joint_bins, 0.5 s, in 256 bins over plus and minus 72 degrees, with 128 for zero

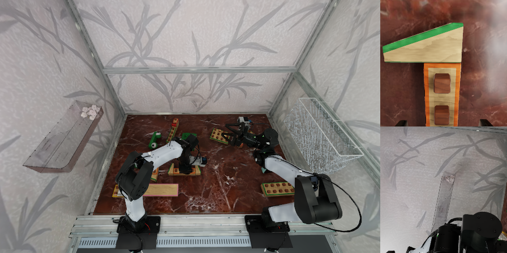R joints 8 82 42 52 -60 95, 343 -114 304, 37 92 11, 13 6 -99, 80. L joints -38 105 75 -55 6 50, 262 74 63, -1 -13 -99, -100 -2 1, 55. Camera -116 56 886, 64 0 -77, -1 -100 -1

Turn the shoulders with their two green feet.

128 128 128 128 128 128 217 128 128 128 128 128 128 149
